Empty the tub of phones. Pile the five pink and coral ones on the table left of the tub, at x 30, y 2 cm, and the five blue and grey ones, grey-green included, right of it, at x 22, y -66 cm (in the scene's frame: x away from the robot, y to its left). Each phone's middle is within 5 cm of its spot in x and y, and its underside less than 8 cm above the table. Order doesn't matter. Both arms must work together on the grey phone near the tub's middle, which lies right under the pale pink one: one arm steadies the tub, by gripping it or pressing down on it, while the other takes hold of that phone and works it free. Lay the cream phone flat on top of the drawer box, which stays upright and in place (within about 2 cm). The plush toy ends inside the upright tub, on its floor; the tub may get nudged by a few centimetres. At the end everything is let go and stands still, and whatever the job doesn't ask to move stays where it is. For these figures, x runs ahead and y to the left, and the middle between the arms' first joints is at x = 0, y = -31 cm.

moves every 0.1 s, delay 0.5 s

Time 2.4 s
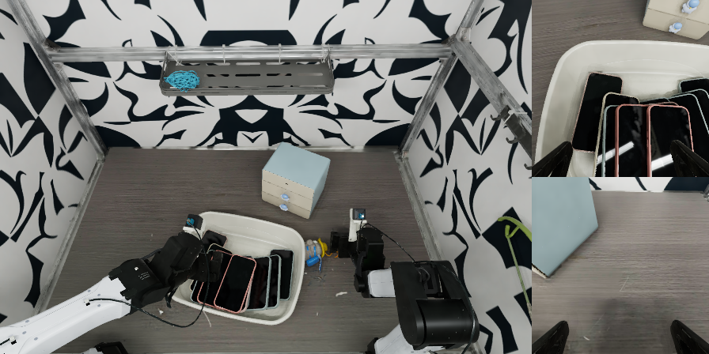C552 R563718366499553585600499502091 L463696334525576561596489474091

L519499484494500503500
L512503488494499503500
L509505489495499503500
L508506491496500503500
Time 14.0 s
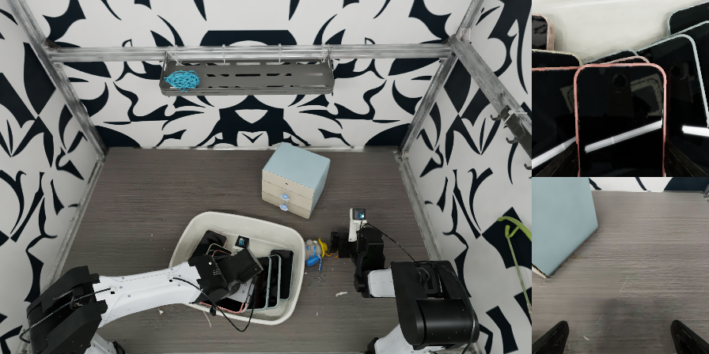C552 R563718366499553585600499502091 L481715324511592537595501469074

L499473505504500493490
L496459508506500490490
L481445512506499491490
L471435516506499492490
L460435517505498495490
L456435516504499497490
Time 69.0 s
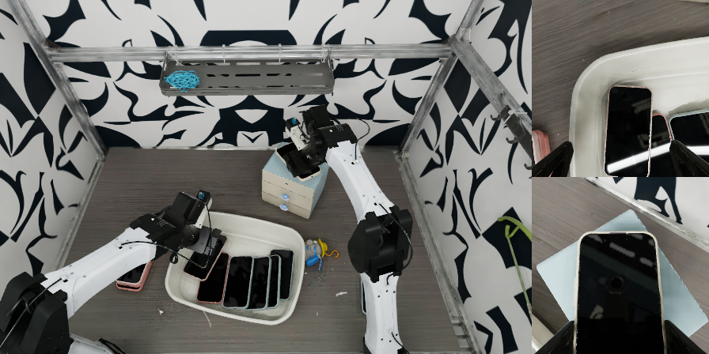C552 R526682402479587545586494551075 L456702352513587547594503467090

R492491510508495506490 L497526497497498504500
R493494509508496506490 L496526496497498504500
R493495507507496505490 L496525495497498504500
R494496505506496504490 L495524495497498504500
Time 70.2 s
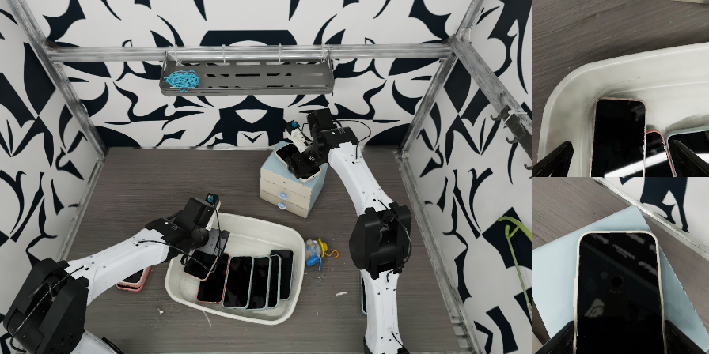C552 R526686405475585546582494556075 L460708355515586549594503467090

R497493502503497503490 L494517494496498504500
R497493502503497502490 L494517494497498504500
R496493502503497502490 L494517494496498504500
R496493502503497502490 L494517494496498504500
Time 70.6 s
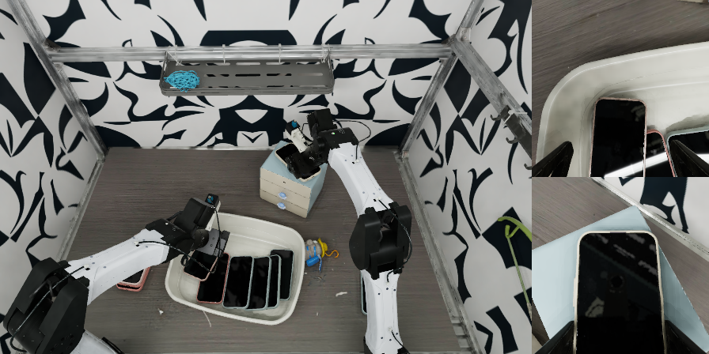C552 R526686405475585546582494556075 L460708355515586549594503467090

R497493502503497503490 L494517494496498504500
R497493502503497503490 L494517494496498504500
R496493502503497503490 L494517493496498504500
R496493502503497502490 L494516494497498504500
R496493502503497502490 L495511495498499503500
R497493502503497502490 L497507497
R497493502503497503490 L497505497
R497493502503497503490 L498505497
R496493502503497503490 L497505497
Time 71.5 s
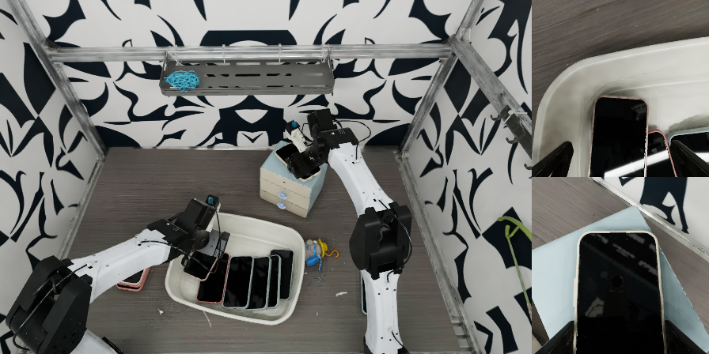C552 R526686405475585546582494556075 L460711354513587548595504468090

R496493502503497502490 L497505497
R496493502503497502490 L497505497
R497493502503497502490 L497505497
R497493502503497503490 L497505497
R497493502503497503490 L498505498
R496493502503497503490 L499503499
R496493502503497502490 L500502500
R496493502503497502490
R497493502503497503490 L500506499499499501500
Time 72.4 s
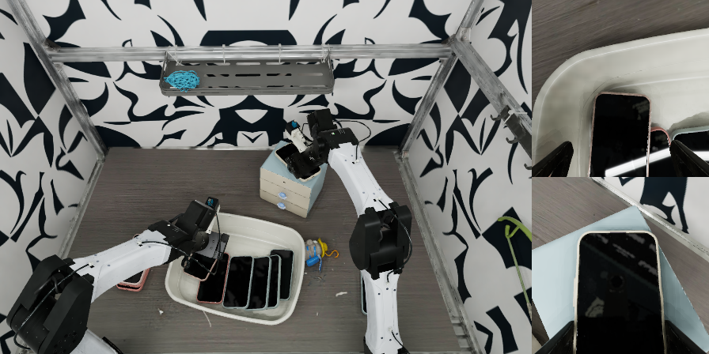C552 R526686405475585546582494556075 L459712353512587547595504468090

R497493502503497503490 L500509499498499502500
R496493502503497503490 L499512499497500502500
R496493502503497502490 L499513499497500502500
R496493502503497502490 L499512500497500502500
R497493502503497502490 L499512500497500502500
R497493502503497503490 L499513500497500502500
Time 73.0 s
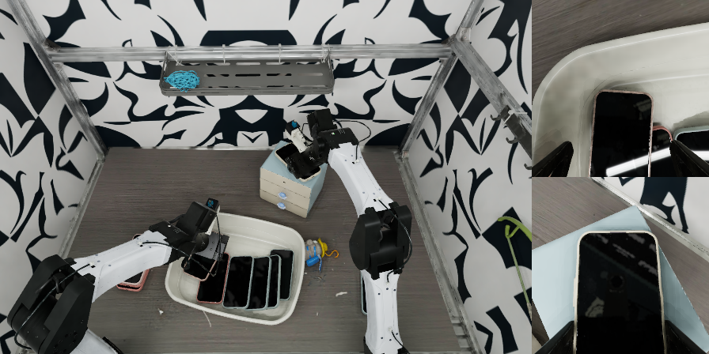C552 R526686405475585546582494556075 L459713353511588547595505468090

R497493502503497503490 L499512500497500502500
R496493502503497503490 L499507500
R496493502503497502490 L499507500498500501500
R496493502503497502490 L499507500498500501500
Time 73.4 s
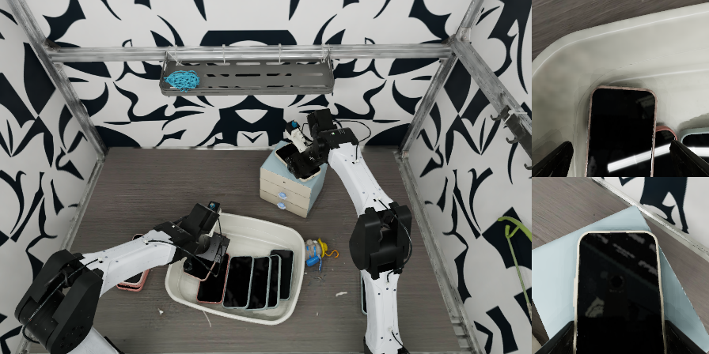C552 R526686405475585546582494556075 L459717352508590543594507468090

R497493502503497502490 L499508500
R497493502503497503490 L499509500497500502500
R497493502503497503490 L499508500
R496493502503497503490 L498508500498500502500
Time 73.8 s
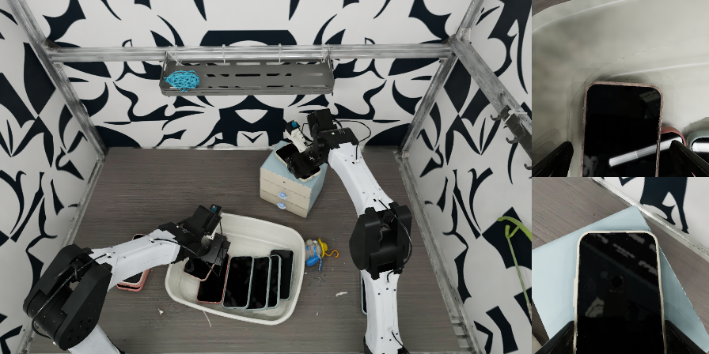C552 R526686405475585546582494556075 L458720352507591541594508468090

R496493502503497502490 L499504500
R496493502503497502490 L499504501
R497493502503497502490 L499504501
R497493502503497503490 L499504501
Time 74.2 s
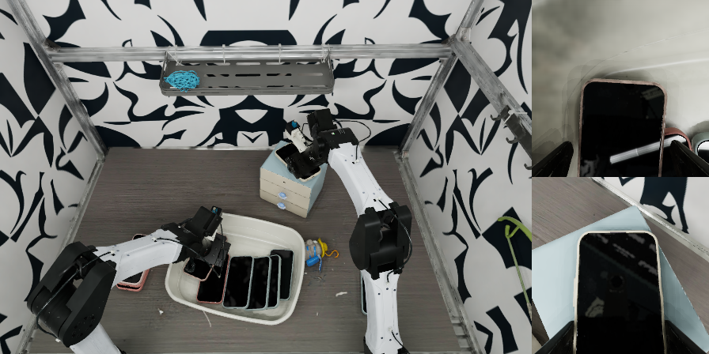C552 R526686405475585546582494556075 L458723351505592538594508467090

R497493502503497503490 L499504500
R496493502503497503490 L499504501
R496493502503497502490 L499504501
R496493502503497502490 L499504500
R497493502503497503490 L499504501
R497493502503497503490 L499504501
R497493502503497503490 L499504501
R496493502503497502490 L499504501
R496493502503497502490 L499504501
R496493502503497502490 L499504501
R497493502503497503490 L499504501
R497493502503497503490 L499504501
R497493502503497502490 L499504501
R496493502503497502490 L499504500
R496493502503497502490 L499504501
R496493502503497502490 L499504501
R497493502503497502490 L499504501
R497493502503497502490 L499504501
R496493502503497503490 L499504500
R496493501503498503490 L499504501
R496494501503498503490 L499504501
R496493501503498503516 L499504501499500501460
R496493501503498502516 L499504501499500501460
R497493502503498502515 L498503500498500501460
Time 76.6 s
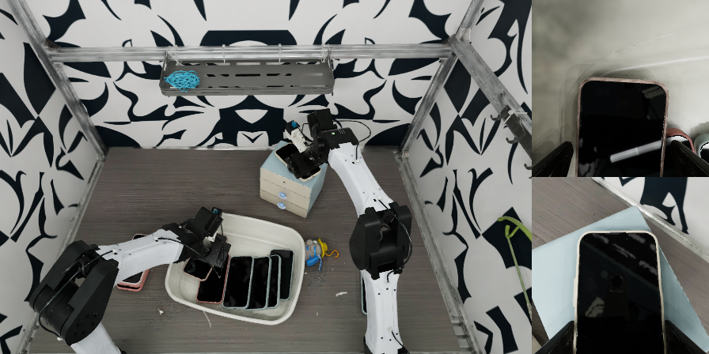C552 R526686405475585546582494557075 L458723351505592538594508467090

R497492502503498502500 L498503500498500501460
R497492502503498502500 L497503500498500501460
R497492502503498502500 L498503499
R498486500504499503500 L501497500500500500490
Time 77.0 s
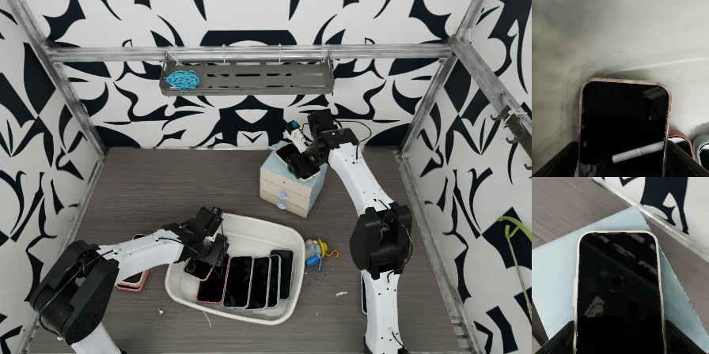C552 R526687405474585546582494557089 L458723351505592539594508467078

R499479497505499503500 L503490500502500499490
R504463492507499504500 L506475501504499497490
R509446486509499504500 L510460501506499496490
R516432483509499504500 L510438502506497495490
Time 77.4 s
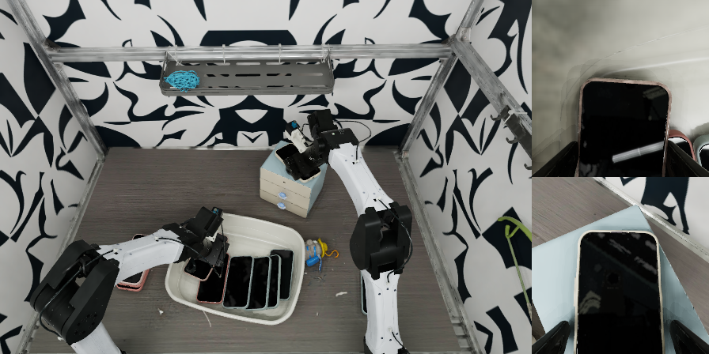C552 R526687405474585546582494557089 L458723351505592539594508467078

R522427480507499504500 L508418506507495495490
R518442483504498503500 L495419508506494496490
R512458485502498503500 L482431502503493498490
R505475484499497503500 L473451495499494500490
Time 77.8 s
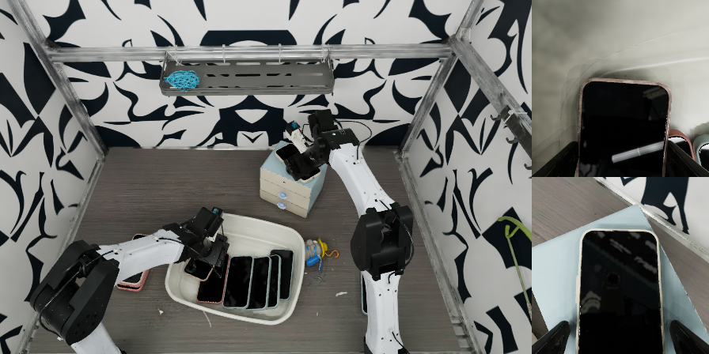C552 R527683404474584548582493557089 L459722350505592538594508467078

R501484487499497503500 L462466493498494501490
R500487491500497503500 L455472496499494500490
R499489494501498503500 L453474497501495498490
R499488496502498503500 L453478497502497498490
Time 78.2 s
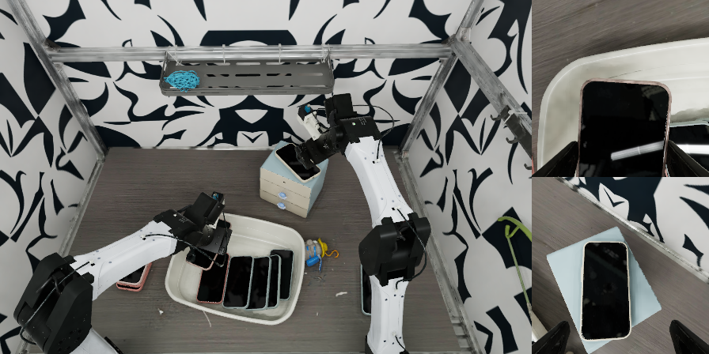C552 R533666402474580554582490556089 L462701353509589544595505470078

R499487497503498503500 L455485495
R498487497503498503500 L456490495501500499490
R498487497503498503500 L470490496
R499487497503499503500 L472494497502502498490
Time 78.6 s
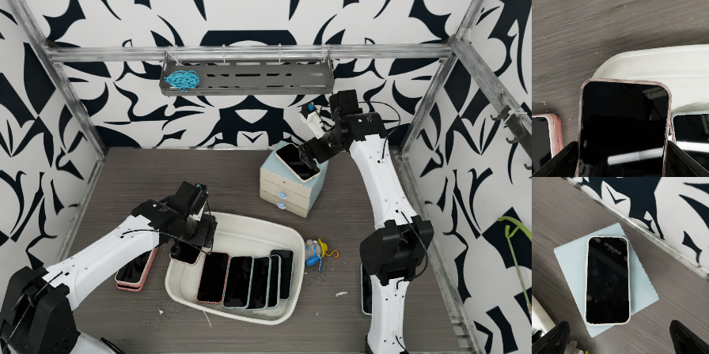C552 R534665399473582551582491557089 L449695352503591542598506479078

R499487497502499503500 L470497498503502498490
R498487497503499503500 L462500500503501498490
R498487497503499503500 L471495503505501498490
R498487498503499503500 L477499506506502498490
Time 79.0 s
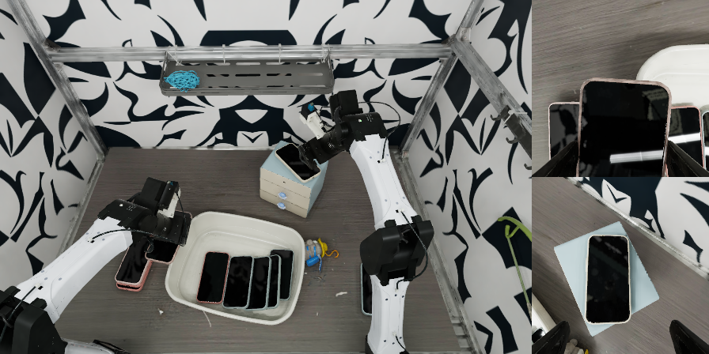C552 R534665399473582551582491557089 L434694351500591541599506485078

R498487498503499503500 L478505507507503498490
R498487498503499503500 L473512507507502498490
R499487498503499503500 L477505508507501499490
R498487498503499503500 L482506510508502499490
